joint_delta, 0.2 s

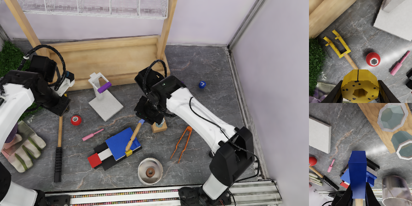R joints 35 104 90 -68 -14 62, 282 -63 135, -2 27 -96, -47 -85 -23, 17. L joints -9 96 79 -62 3 21, 342 244 127, 16 -7 -98, -49 -87 -1, 48. Camera 5 -6 865, 42 -13 -90, -6 -99 11

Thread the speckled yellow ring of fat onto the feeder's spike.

R500500500500500500483 L488337375607551463494
